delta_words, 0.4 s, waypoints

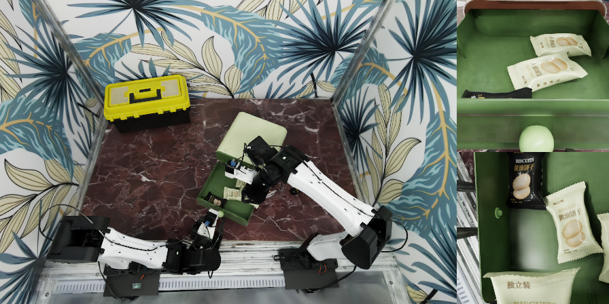R 69 765 287, -38 92 -7, 42 24 88, 36. L -32 850 232, 40 35 85, 90 -1 -43, 44. Camera 962, 1 86 51, 100 -1 0

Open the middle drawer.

R left 17 down 50 near 7 tipnear 3 tipright 1 close 2 L left 8 near 17 tipleft 1 close 1
